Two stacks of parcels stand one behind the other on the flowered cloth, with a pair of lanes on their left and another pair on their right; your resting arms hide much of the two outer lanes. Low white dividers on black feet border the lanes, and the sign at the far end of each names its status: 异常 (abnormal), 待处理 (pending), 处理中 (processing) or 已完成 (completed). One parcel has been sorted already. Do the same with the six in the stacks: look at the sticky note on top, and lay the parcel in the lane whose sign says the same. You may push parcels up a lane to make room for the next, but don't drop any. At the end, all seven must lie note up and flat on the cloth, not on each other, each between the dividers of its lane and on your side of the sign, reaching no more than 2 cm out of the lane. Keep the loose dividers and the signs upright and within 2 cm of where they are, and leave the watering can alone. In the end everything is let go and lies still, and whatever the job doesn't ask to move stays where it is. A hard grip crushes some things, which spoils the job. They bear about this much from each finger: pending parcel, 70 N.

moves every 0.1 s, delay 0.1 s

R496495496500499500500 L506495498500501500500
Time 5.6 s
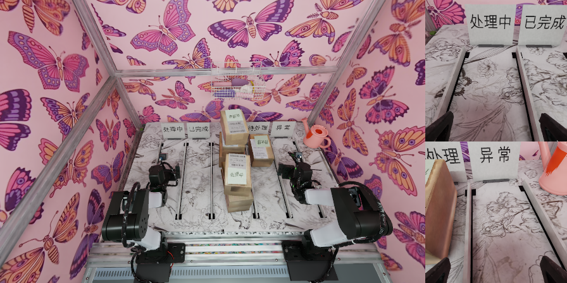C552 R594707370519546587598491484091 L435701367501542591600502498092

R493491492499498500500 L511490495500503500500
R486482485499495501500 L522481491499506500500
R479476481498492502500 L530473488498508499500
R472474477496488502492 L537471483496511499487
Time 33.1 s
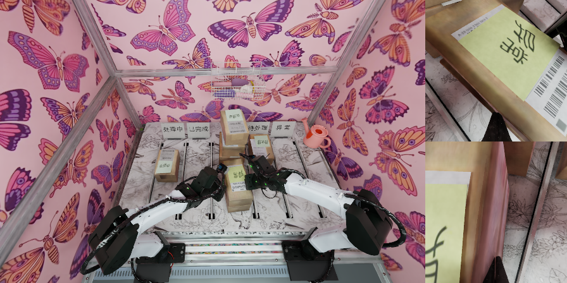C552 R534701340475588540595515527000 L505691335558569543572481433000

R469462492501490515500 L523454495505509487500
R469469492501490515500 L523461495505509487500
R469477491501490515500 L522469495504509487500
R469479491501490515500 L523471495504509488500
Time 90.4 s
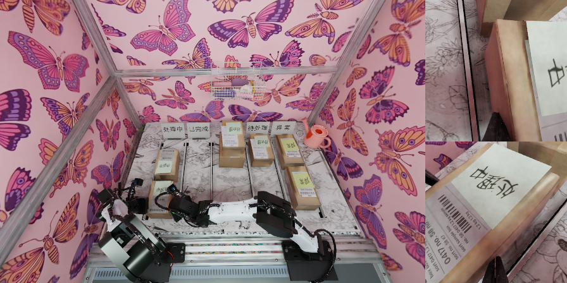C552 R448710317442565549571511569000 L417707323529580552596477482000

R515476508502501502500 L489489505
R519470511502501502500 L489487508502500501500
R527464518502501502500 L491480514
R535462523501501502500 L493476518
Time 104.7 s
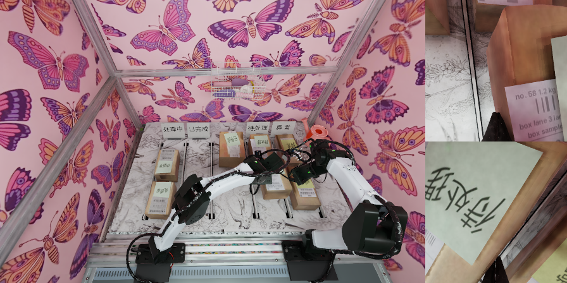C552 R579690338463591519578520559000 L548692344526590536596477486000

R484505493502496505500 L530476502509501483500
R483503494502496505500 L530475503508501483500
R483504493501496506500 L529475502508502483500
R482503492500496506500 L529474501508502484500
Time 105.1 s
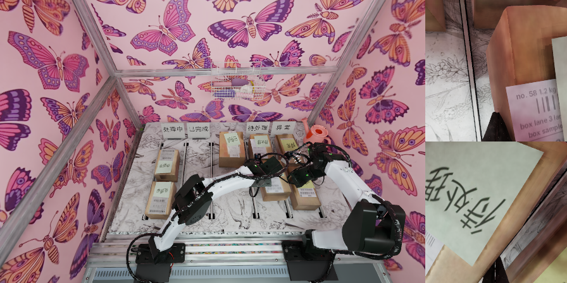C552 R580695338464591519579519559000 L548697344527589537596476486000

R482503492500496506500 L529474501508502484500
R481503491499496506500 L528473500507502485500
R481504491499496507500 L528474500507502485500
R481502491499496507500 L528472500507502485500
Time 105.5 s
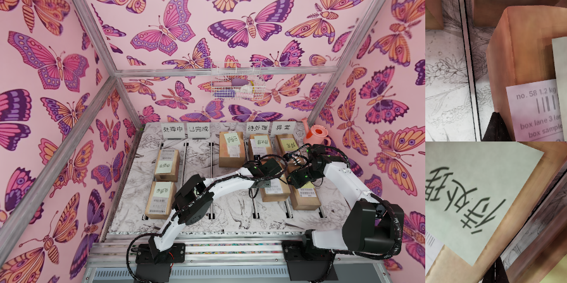C552 R580697338464591520579518559000 L548700344527589537596476486000

R482500491498496507500 L529471500507502484500
R482498491498496507500 L529469501507502485500
R481497491498496507500 L529468501507502485500
R481497491498496507500 L529468501507502485500
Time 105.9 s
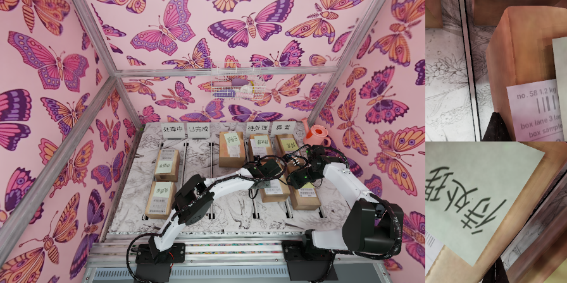C552 R580698338465591520579517559000 L548701344528589537596476487000

R481497491498496507500 L528468501507502485500
R481497491498496507500 L528468501507502485500
R481497491498496507500 L529468500507503485500
R480504491498497507500 L528475501507502485500
R479511491498497507500 L528481502508502485500
R479515491497497507500 L527486502507502485500
R480513491497497507500 L528486503507502485500
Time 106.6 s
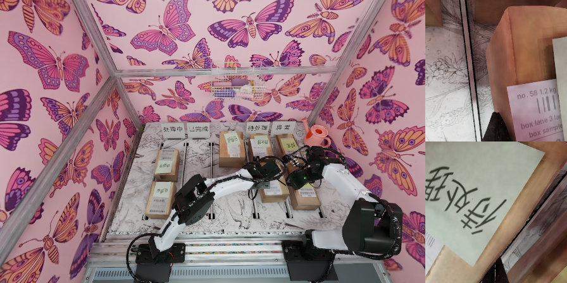C552 R580701337465591520579517559000 L548703344527589537596476487000

R481510492498497507500 L529483504507502485500
R482506493498497507500 L530480504507502485500
R482505493498497507500 L530481504507502486500
R482505493498497507500 L530482504507502486500
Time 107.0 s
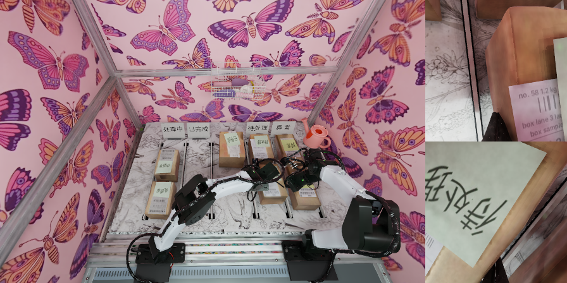C552 R579704337465591519579518559000 L547706343527589537596476487000

R482506492498497507500 L530485503506503486500
R482507491498497507500 L530487503506503486500
R482505492498497507500 L530487503506503487500
R482503492497497507500 L530485503506503487500
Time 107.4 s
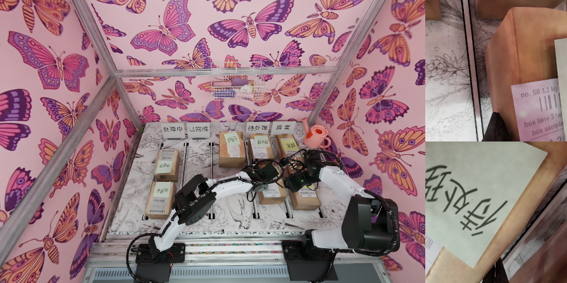C552 R579706337465591520579518559000 L547707344527588538596476487000

R482501492497497507500 L530483503506503487500
R482500492498497507500 L530482503506503487500
R482499492498497507500 L530481503506503486500
R482499492498497507500 L530481503506503487500
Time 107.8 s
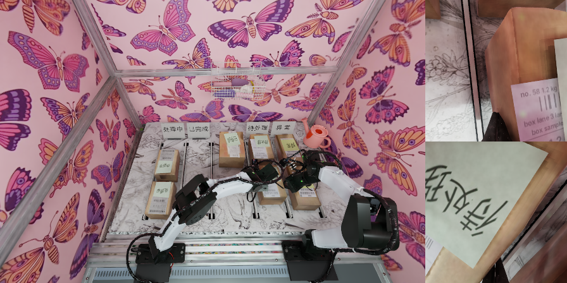C552 R579707337465591520579518559000 L547708344527588538596476487000

R482499491498497507500 L530481503506503487500
R482499491498497507500 L530480502506503487500
R482499491498497507500 L530480503506503487500
R488498493498497505500 L519483503505502490500
R494497495499498503500 L509485503504501493500
R500496497499499502500 L499489503503500496500
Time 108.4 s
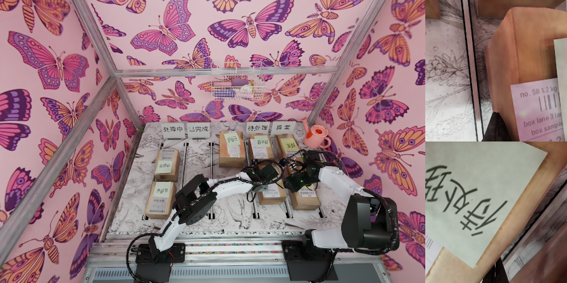C552 R579707337465591520579518559000 L547708344527588538596476487000

R506495499500499500500 L489491503502499500500
R507493502 L483487505
R507490506 L478482508502499501500
R505485513501499501500 L472470511503502499500
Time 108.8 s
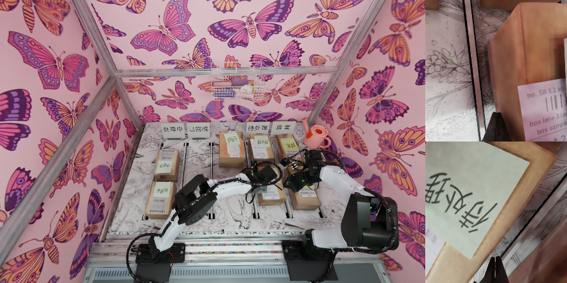C552 R581706338465592520579517559000 L546710342528589537596476486000

R504481518501500502500 L467460516504503498500
R501485513 L473466513504503498500
R499485512501499502500 L473467514504504499500
R497486510 L469472513504506500500
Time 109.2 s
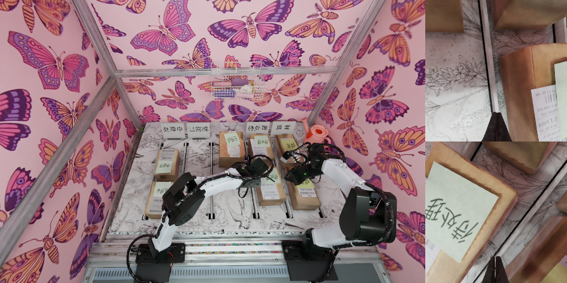C552 R583702345464591523579516560000 L539701347531587538595472485000

R496483515500499502500 L461473514504507502500
R494482518501499503500 L457469518505507501500
R491484518501500503500 L458466520506508500500
R489486517501500504500 L458468517506509501500
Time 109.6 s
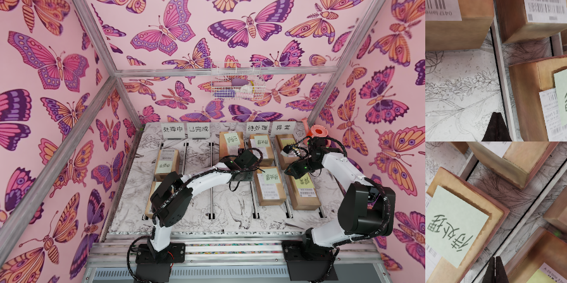C552 R583697351463590525578515561000 L530694352535585538593471479000

R489490511500500503500 L469478509504508502500
R486490512500500504500 L469481509504509502500
R483490515501500504500 L467482511504510502500
R480489521501500504500 L461480515505511502500
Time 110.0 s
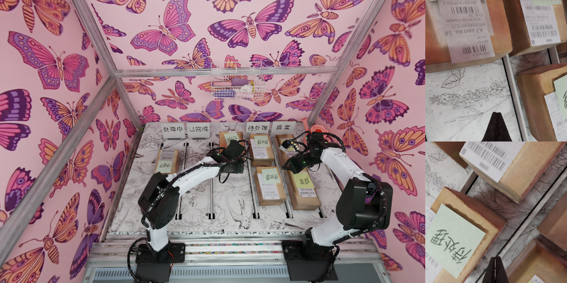C552 R581695356462588527577515561000 L522688357538583540592471473000

R484491516501501503500 L467481512505508502500
R481492519502501503500 L469483513505509501500
R478493521503501504500 L469486514505512501500
R473493527504500505500 L465487519505513500500
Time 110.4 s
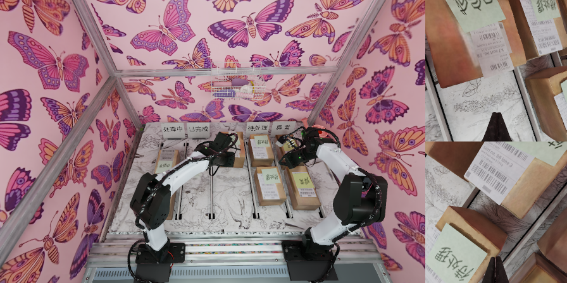C552 R576693362459587528577516562000 L512683364542581541589472464000

R479493521504501504500 L470487516505510501500
R477494522504501504500 L474491517505511500500
R474494524505501504500 L478495518506513500500
R476494522504501504500 L482495517505511499500
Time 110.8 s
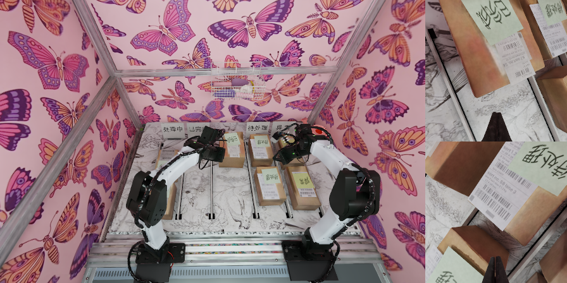C552 R570693369456585530576516563000 L502682371546580539585472456000

R472497524505501504500 L478502524506511499500
R470497527505502504500 L479507527506513499500
R472496525506501504500 L483507524506512499500
R470498526506501504500 L484510526508512498500
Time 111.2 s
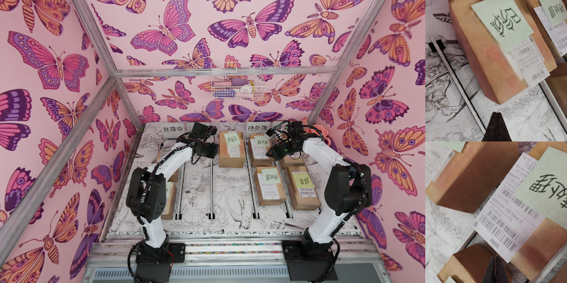C552 R562694375454583532575516565000 L495685378551578537581472448000

R473500524506502504500 L488511524509513498500
R472500525506502504500 L491512525509513497500
R474500523506501504500 L493512523508511498500
R480497519506502503500 L494506519507509498500
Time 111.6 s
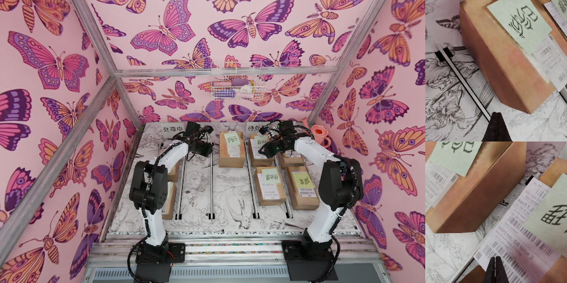C552 R556696380451580535574517565000 L491690384555576535575473440000

R484497516505502503500 L499503514507508498500
R486498512505502502500 L502502511507507498500
R486500510504501502500 L503504508506506498500
R487502508504501501500 L502505508505505499500
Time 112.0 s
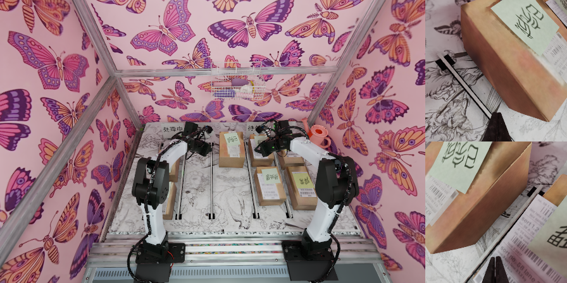C552 R551697384449577538574516566000 L490693388559573534570475433000

R488504507503501501500 L501507506503504499500
R489505505 L500508506503504499500
R489508504 L500508506503504499500
R491508502 L499506505503503499500
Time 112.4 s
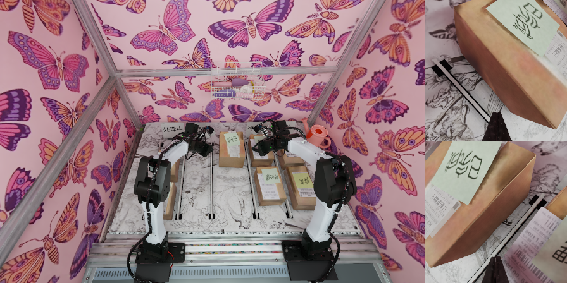C552 R548697386448576540573515567000 L491695389561572533567476430000

R494507501 L498503504
R497505501 L497502503
R498504501 L497502502
R498505500 L496503502
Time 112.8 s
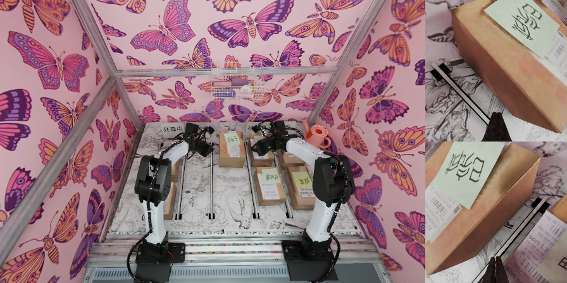C552 R546698387447575540573515567000 L492696390562571533565477428000

R498505500 L496503501
R498504500 L497503501
R499503500 L498503500
L500503499
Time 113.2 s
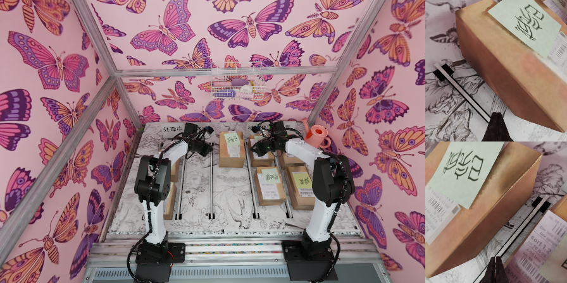C552 R546699387448575540573515566000 L491696391563570534565477427000

L500502499
hold
hold
hold
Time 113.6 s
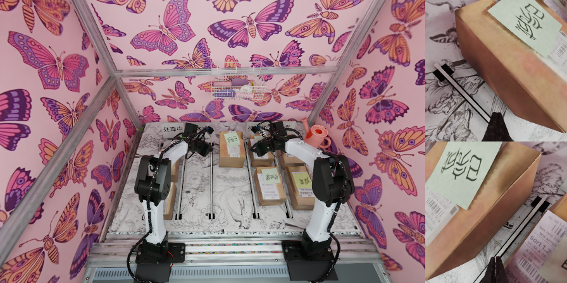C552 R546699387449576541574515566000 L491697391563570534565477427000

hold
R499500500 L501503501498498501500
R498501501 L502503503497496502500
R495502503499500498500 L504507507493490503500
R493503505498500497500 L504508512490484505500
R491502508498501495500 L508508516488480506500
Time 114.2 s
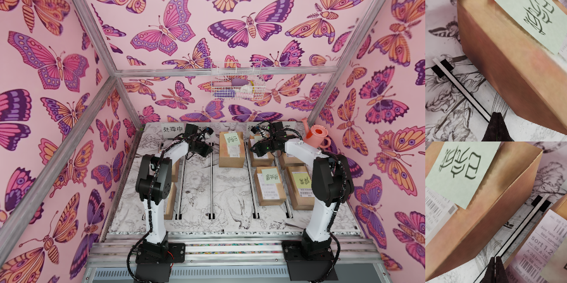C552 R545701387450577540574515566000 L491700391561572533568475431000

R491499510498501494500 L509508517486477507500
R493499509498502494500 L507510515485475507500
R494501508497502494500 L505511513484474508500
R495502506497502494500 L503511510484475508500
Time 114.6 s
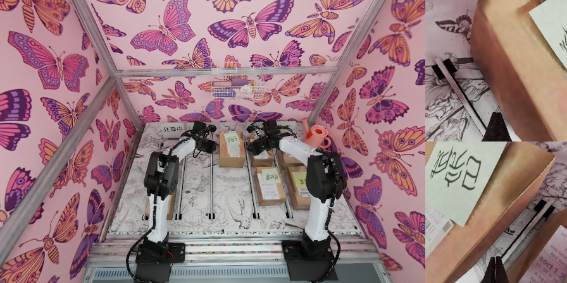C552 R542702389453580539575512565000 L495703397551579534580471447000

R495503505496502494500 L502509508484476508500
R496502504497502495500 L501507504486479508500
R496500503497502495500 L501505501487480507500
R496499502498501496500 L501504497489483507500
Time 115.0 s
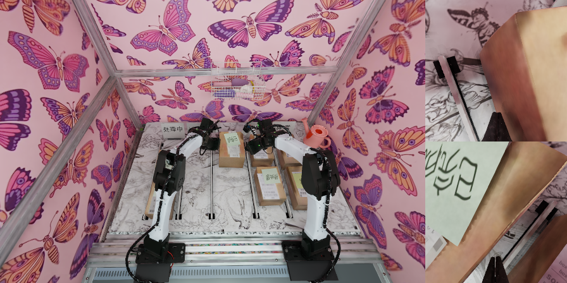C552 R540704391458583537576510564000 L498706401541585533589470467000

R495498502498501496500 L502503496490486506500
R495498502499501497500 L502501496492489506500
R494498501 L502500496494491505500
R492497501 L505499495496494504500
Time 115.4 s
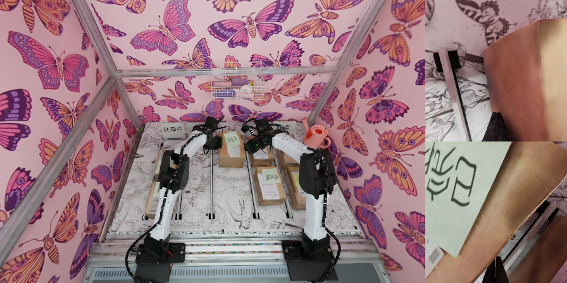C552 R539705391462585536577508563000 L500707401534589530593471480000

R489496501 L507499495498496503500
R481492501501497503500 L517496493499500500500
R473488500502495507500 L526494491499503497500
R467484500503492510500 L533491489499506494500
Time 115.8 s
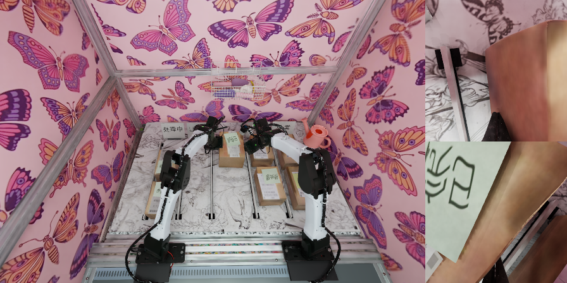C552 R539705392464586536578507562000 L500707401532590530595472483000

R461479499505490512500 L540489487499508491500
R460477499505489513500 L541487486500508490500
R459475498506488514500 L543485486500509490500
R460467496505488514500 L542476484500509489500
R461459494505489514500 L542466483500509489500
R461450493506489514500 L542457482501508489500
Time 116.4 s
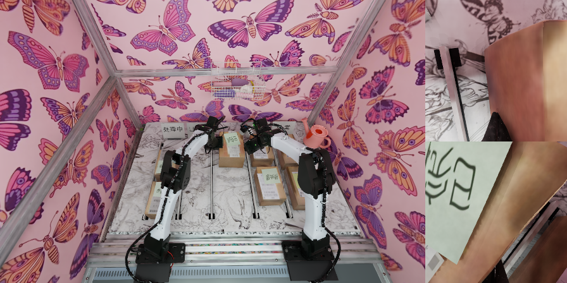C552 R538705392463586536578507562000 L500707401532590529595472484000

R461442492507489514500 L542447482502508489500
R461445493508489514500 L542451484503509488500
R462448493508489514500 L543454484503509488500
R462453494508489514500 L543459485503509488500
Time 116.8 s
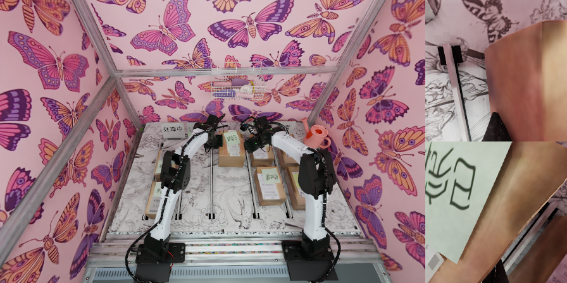C552 R538702391463586535578508562000 L500704400531591528595472484000

R462455495508489514500 L543460485503509488500
R462454496508489514500 L543460486504509488500
R462455496508489514500 L543461487504509488500
R462455496508489514500 L543461487504509488500
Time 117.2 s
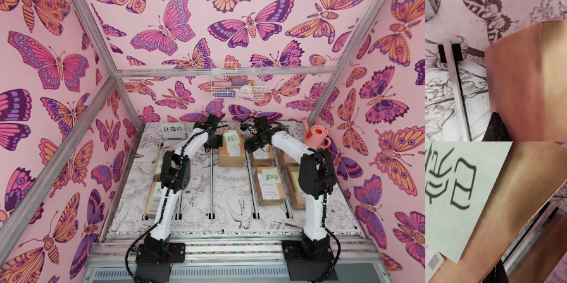C552 R538701390463586535578508562000 L500704399531591527595472485000

R462456496508489514500 L543461487504509488500
R462456496508489514500 L543461487505509488500
R462457496508489514500 L543462487505509488500
R462457497508489514500 L543462487505509488500
R460451495509490514500 L540454486505508488500
R459446494509490515500 L536446485506508487500
R455436491510489515500 L529438483506508488500
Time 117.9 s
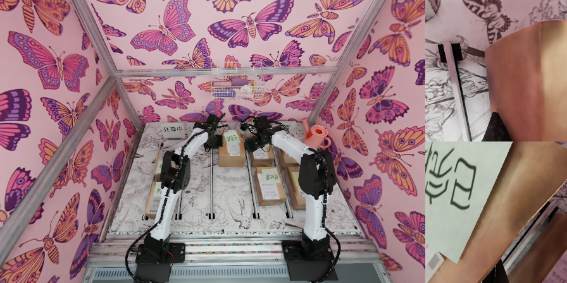C552 R538701390463586534578508562000 L500703399531591527595472485000

R456437492510489515500 L529439484506508488500
R457442493510489515500 L531445485506508488500
R456441491509489515500 L526446485506508489500
R453439488508489515500 L520447482504508490500
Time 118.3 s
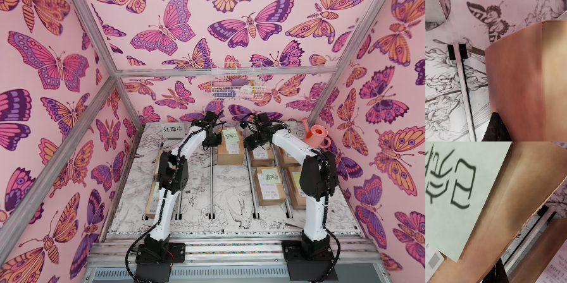C552 R536695390462585536577508563000 L498697398531591528595472485000

R453441489508489514500 L521449482504508490500
R451436488509489515500 L516448480504508491500
R457444489508490514500 L522456481504509490500
R450444488509490514500 L514456480504508491500
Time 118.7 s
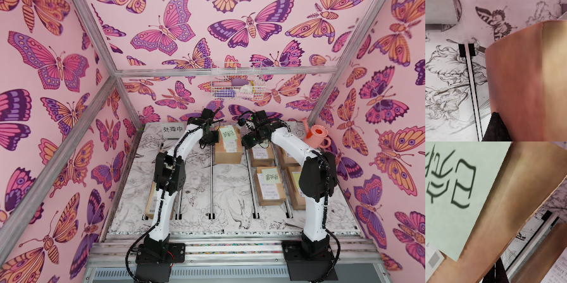C552 R532690389460584536577509564000 L494692397531591529595472486000

R442443487509490514500 L504455480504507491500
R446446489509490514500 L508459481504507491500
R440453493510490514500 L502462484504507491500
R436464495509491514500 L498469485505507492500
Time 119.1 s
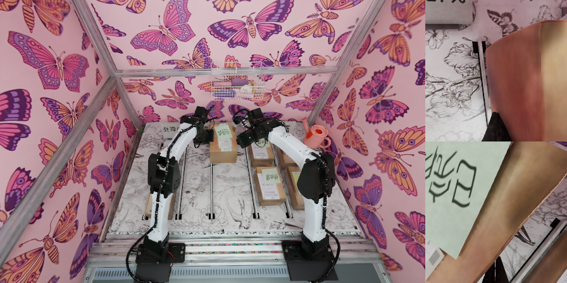C552 R525684387458583537575509565000 L487686395530590531595473487000

R431471495509491514500 L494476484504507492500
R428474497509491514500 L490478486504506492500
R427475498510491515500 L490479489505507492500
R427474499510492516500 L490480491506507491500
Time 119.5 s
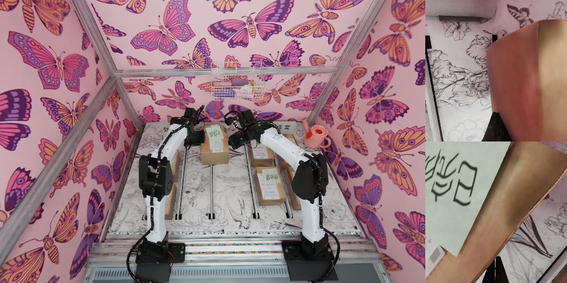C552 R513685385455581537573510567000 L475687392529591529596473490000

R426474498511492516500 L490481491506507491500
R439471499510493515500 L503478493506508491500
R444472500510493515500 L507480496506509491500
R447473501510494515500 L512483497506509491500
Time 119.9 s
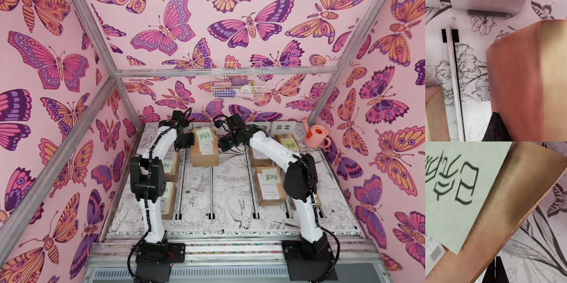C552 R501687385452580537572511568000 L463689391528591529596473491000

R446475500510493515500 L510486495506509491500
R446475499510493515500 L510486494505508492500
R450471499510493514500 L515482495505508492500
R456469500510493514500 L520480496506508491500
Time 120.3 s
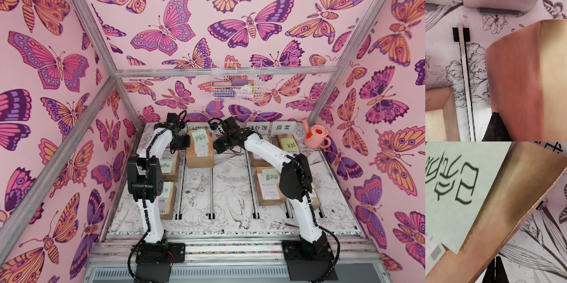C552 R496691384451579537572512568000 L458693390528591529596473491000

R460470500510493514500 L524480497505508491500
R461472499509493514500 L525482495505508491500
R461475498509492513500 L525483495504508492500
R461478497508492513500 L524486494503508492500
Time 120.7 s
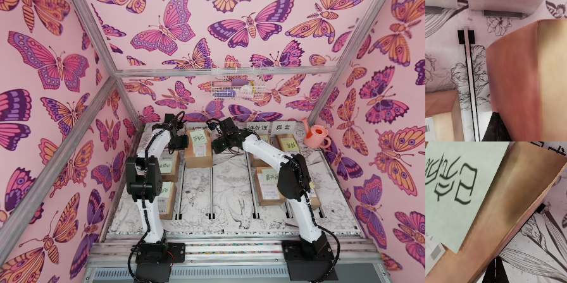C552 R494692385451578539573512568000 L455694391529591530596473490000

R461479496508492512500 L524486494503508492500
R462479496507492512500 L525485494503508492500
R464477495507492512500 L527484494503508492500
R465475495507492512500 L528482494503508491500
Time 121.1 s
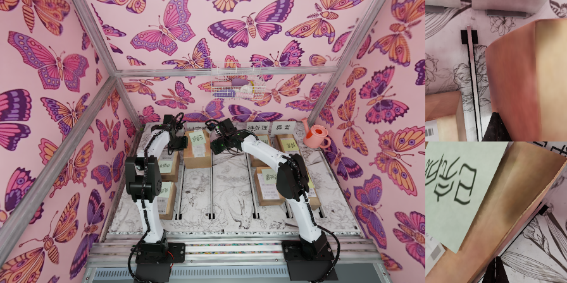C552 R492693386450578539572512568000 L454695391528591531596473490000

R466474495508492512500 L529481494503507491500
R466474495508492512500 L529481494502507491500
R466474495507492512500 L529481493502507492500
R466474495507492512500 L529481493502507492500
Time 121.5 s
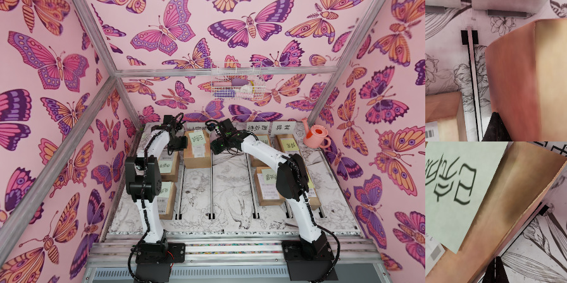C552 R492694386450577539572512568000 L454695391529591531596473489000

R466473495507492512500 L529481493502507492500
R466473495507492512500 L529481493502507491500
R463473495508493512500 L527483494502507491500
R460473495508493512500 L525485494501507491500
R458473495508494513500 L523487495500507491500
R457472495508494513500 L522488495500508491500
R459471495508494513500 L524488495500508491500
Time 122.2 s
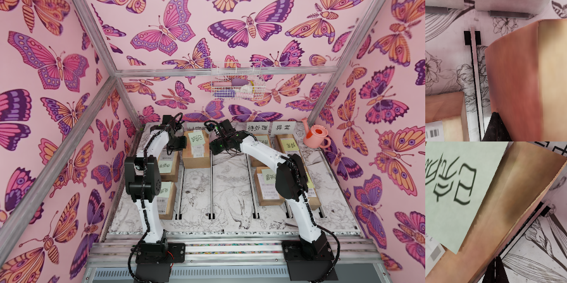C552 R491694386450577540573512567000 L452695392528591531596474490000

R462470495508493512500 L527488494500508491500
R464469496508493512500 L530488494500508491500
R466469496508492512500 L531488494499507491500
R466469496508492512500 L531488494499507491500
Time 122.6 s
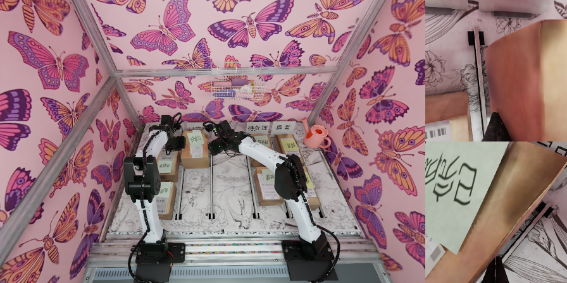C552 R489695385451577540574512567000 L451695392528591531596474489000

R466469496508492512500 L531488494499507491500
R465469496508492512500 L531488494499507491500
R465469496508492512500 L531488494499507491500
R466469496508492512500 L531488494499507491500
R466473495507493512500 L531496494498507490500
R467478494507493511500 L532504494497507490500
R467485494507493511500 L532510494497507490500
R467490494507493511500 L531513493497507490500
R466491494507492512500 L530513493498507491500
R465485495507492512500 L530506494499507491500
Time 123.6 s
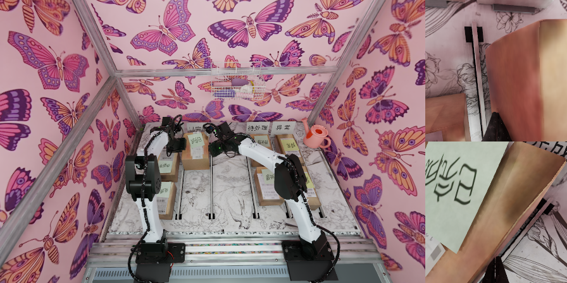C552 R490698385452578540574512566000 L452700391529591529596473489000

R465483496508492512500 L529503495499506492500
R465481496508492512500 L529501495499506492500
R465482496508492512500 L529502495499506492500
R465483495507492512500 L529504494499506492500
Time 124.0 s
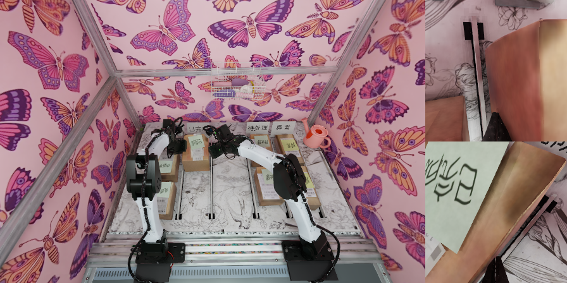C552 R490701385452578540574512566000 L452703391529591529596472489000

R465484495507492512500 L529504494499506492500
R466483495507492512500 L529503494499506492500
R465480495507492512500 L529500494499506492500
R465477495507492512500 L529497494499506492500
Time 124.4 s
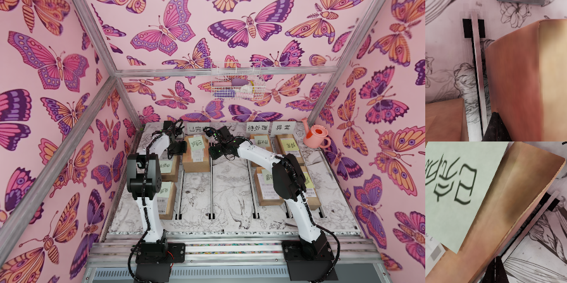C552 R490704385452578540575512566000 L452706391529591529596472490000

R465476495507492512500 L529496494499506492500
R466475495507492512500 L529495494499506492500
R466475495507492512500 L529495494498506492500
R466476494507492512500 L529495493498506492500
R465475494507492512500 L529495493498506492500
R465475494507492512500 L529495494499506492500
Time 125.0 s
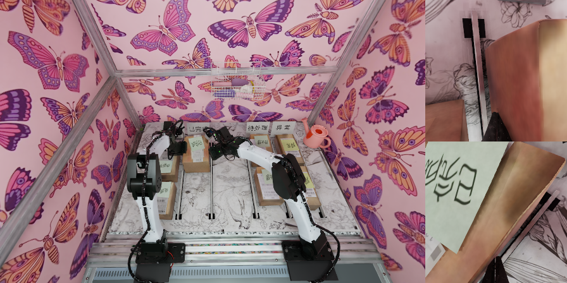C552 R490704385452578541575512566000 L452706391529591529596472489000

R466474495507492512500 L528494494499506492500
R465474494507492512500 L528494494499506492500
R476475497506494509500 L519493495499505494500
R487476499505496507500 L509492497500503497500
R497479501504498505500 L499491499500501499500
R507481503503500503500 L490490500501499501500
R511476502504500503500 L490485501
